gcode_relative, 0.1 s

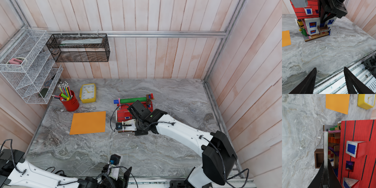R 264 -40 147, 38 31 -87, 90 8 42, 6. L 67 15 135, 74 -43 -51, -42 -89 14, 66. Camera -124 -62 877, 64 -1 -77, -1 -100 0

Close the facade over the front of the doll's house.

T1 G91 G1 X0.0 Y0.0 Z0.0 A0.0 B0.0 C0.0 S0.0
T2 G91 G1 X0.0 Y0.0 Z0.0 A0.0 B0.0 C0.0 S66.1
